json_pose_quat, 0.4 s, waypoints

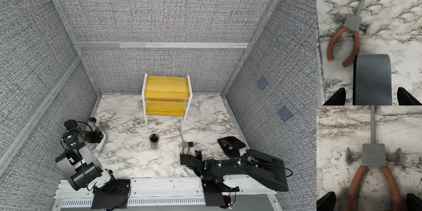R 184 -150 17, 74 13 -66, 18 -98 1, 92. L 272 438 99, 50 -14 -85, -14 -99 8, 70. Camera -135 58 882, 65 -2 -76, -1 -100 1
{"right": {"position": [0.184, -0.150, 0.017], "rotation": [0.035, -0.906, -0.084, -0.414], "gripper": 0.092}, "left": {"position": [0.272, 0.438, 0.099], "rotation": [0.056, 0.961, -0.058, 0.263], "gripper": 0.070}}

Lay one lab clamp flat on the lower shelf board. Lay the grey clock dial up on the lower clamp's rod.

{"right": {"position": [0.184, -0.151, 0.016], "rotation": [0.032, -0.907, -0.083, -0.411]}, "left": {"position": [0.271, 0.438, 0.098], "rotation": [0.058, 0.962, -0.057, 0.262]}}
